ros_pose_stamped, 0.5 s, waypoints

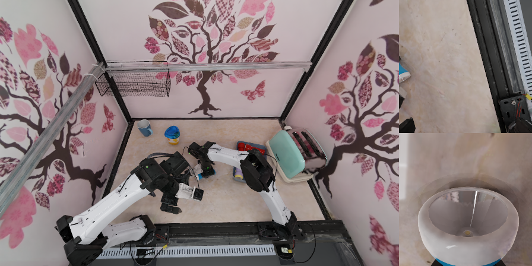R 290 24 21, 0 -1 -100, 96 29 0, 36. L 95 132 219, -4 -33 -94, -96 28 -6, 93. Camera -125 66 879, 64 -1 -76, -2 -100 0
right_pose: {position: {x: 0.2896, y: 0.0239, z: 0.0214}, orientation: {x: 0.596, y: 0.803, z: -0.002, w: 0.005}}
right_gripper: {position: 0.0358}
left_pose: {position: {x: 0.0948, y: 0.1315, z: 0.2186}, orientation: {x: 0.587, y: -0.792, z: 0.123, w: 0.113}}
left_gripper: {position: 0.0933}

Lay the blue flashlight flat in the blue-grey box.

right_pose: {position: {x: 0.2883, y: 0.0217, z: 0.0784}, orientation: {x: 0.599, y: 0.801, z: -0.003, w: 0.004}}
right_gripper: {position: 0.0145}
left_pose: {position: {x: 0.0947, y: 0.1316, z: 0.2186}, orientation: {x: 0.587, y: -0.792, z: 0.122, w: 0.113}}
left_gripper: {position: 0.0942}
